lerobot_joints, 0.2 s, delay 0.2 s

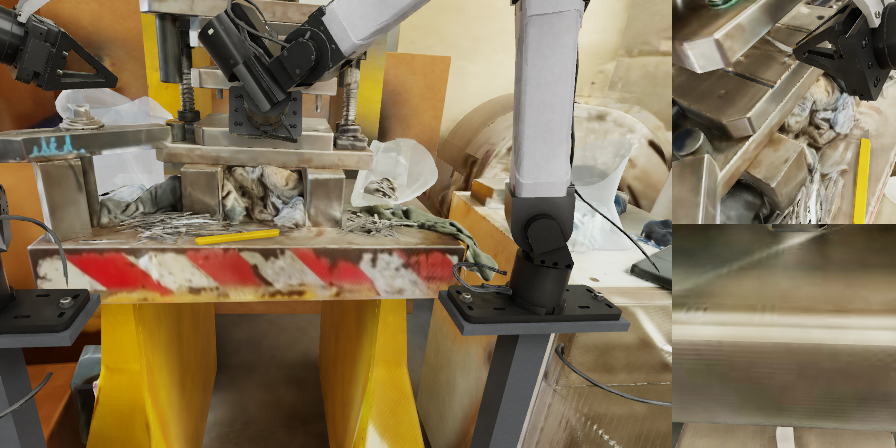R joints 68 100 62 -2 60 36, 286 23 165, 94 3 -34, 3 -100 -1, 7. L joints 21 38 44 -63 64 65, 175 221 232, 55 -75 -38, -83 -53 -16, 29. Camera -417 6 274, 92 -14 -37, -13 -99 6
{"right_j1.pos": 68.1, "right_j2.pos": 99.6, "right_j3.pos": 62.1, "right_j4.pos": -2.3, "right_j5.pos": 60.1, "right_j6.pos": 36.4, "right_grip.pos": 7, "left_j1.pos": 21.0, "left_j2.pos": 37.8, "left_j3.pos": 43.9, "left_j4.pos": -63.3, "left_j5.pos": 64.0, "left_j6.pos": 65.2, "left_grip.pos": 31}

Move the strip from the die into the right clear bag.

{"right_j1.pos": 68.2, "right_j2.pos": 99.8, "right_j3.pos": 61.9, "right_j4.pos": -2.8, "right_j5.pos": 60.0, "right_j6.pos": 36.7, "right_grip.pos": 21, "left_j1.pos": 21.0, "left_j2.pos": 37.8, "left_j3.pos": 43.9, "left_j4.pos": -63.4, "left_j5.pos": 64.0, "left_j6.pos": 65.2, "left_grip.pos": 32}
